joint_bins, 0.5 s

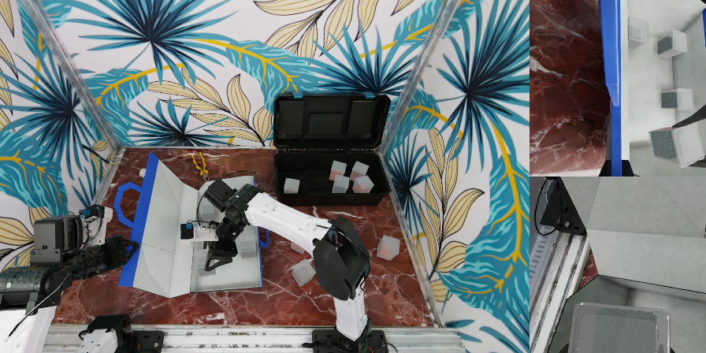R joints 51 109 93 -59 -39 -45, 181 81 156, -38 55 -75, 92 26 -27, 53. L joints 3 39 59 -70 22 -18, 177 248 245, 60 -34 -73, 7 -88 47, 5. Camera -111 -66 884, 62 -1 -78, 0 -100 1

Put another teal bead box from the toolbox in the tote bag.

138 112 72 212 148 159 110 128 128 128 128 128 128 0
